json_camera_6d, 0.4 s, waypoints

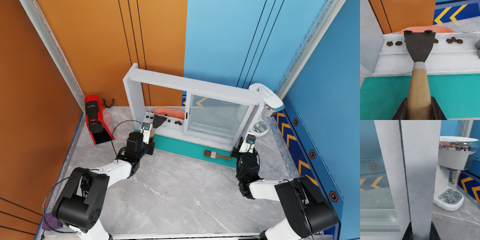R 295 92 882, 24 -69 68, 97 21 -13, 17. L -149 89 935, 22 -35 91, 96 25 -14, 27. Camera 901, 3 -62 -78
{"right": {"position": [0.295, 0.092, 0.882], "rotation": [0.050, -0.690, -0.722, 0.970, 0.206, -0.129], "gripper": 0.017}, "left": {"position": [-0.149, 0.089, 0.935], "rotation": [0.181, -0.903, -0.390, 0.958, 0.251, -0.137], "gripper": 0.027}}

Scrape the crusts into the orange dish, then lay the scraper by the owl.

{"right": {"position": [0.292, 0.091, 0.881], "rotation": [0.053, -0.679, -0.732, 0.973, 0.200, -0.115], "gripper": 0.000}, "left": {"position": [-0.126, 0.068, 0.958], "rotation": [0.184, -0.935, -0.304, 0.966, 0.229, -0.119], "gripper": 0.000}}
